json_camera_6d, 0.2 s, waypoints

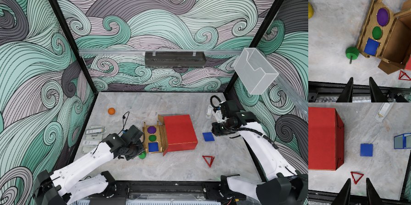R 341 156 765, -4 35 94, 99 -10 8, 27. L -82 262 756, 25 37 89, 84 -55 0, 29. Camera 884, 0 -65 -76
{"right": {"position": [0.341, 0.156, 0.765], "rotation": [-0.118, -0.932, 0.342, 0.992, -0.097, 0.078], "gripper": 0.027}, "left": {"position": [-0.082, 0.262, 0.756], "rotation": [-0.489, -0.748, 0.449, 0.837, -0.548, -0.002], "gripper": 0.029}}

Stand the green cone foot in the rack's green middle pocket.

{"right": {"position": [0.341, 0.156, 0.765], "rotation": [-0.127, -0.930, 0.344, 0.991, -0.105, 0.081], "gripper": 0.028}, "left": {"position": [-0.091, 0.292, 0.779], "rotation": [-0.531, -0.760, 0.374, 0.823, -0.568, 0.012], "gripper": 0.029}}
